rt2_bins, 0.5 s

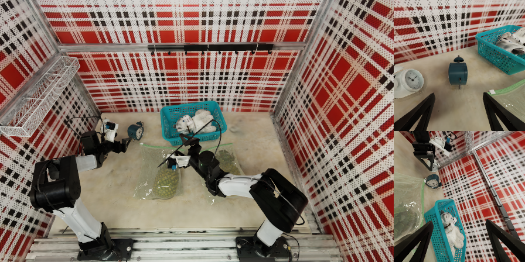R 354 19 220, 77 64 -2, 25 -28 93, 95. L 479 329 112, 84 -35 -41, -38 -93 0, 88. Camera -110 -48 869, 64 -1 -77, -1 -100 0

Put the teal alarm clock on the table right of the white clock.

1 128 128 128 128 128 128 0 128 128 128 128 128 128 19
